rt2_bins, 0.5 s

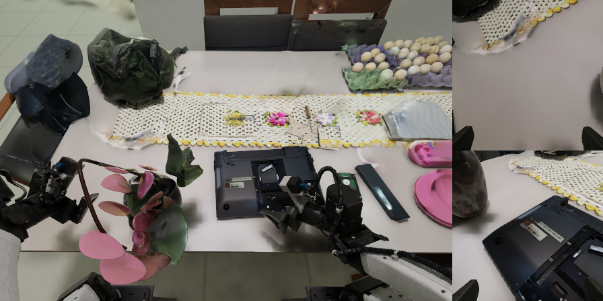R 246 -124 107, 50 78 -37, 82 -57 -7, 93. L 250 393 176, 72 -12 -68, -42 -86 -29, 94. Camera 3 3 719, 56 1 -83, 1 -100 -1

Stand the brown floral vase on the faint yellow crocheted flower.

0 119 197 129 135 114 182 1 119 122 101 142 108 98 0
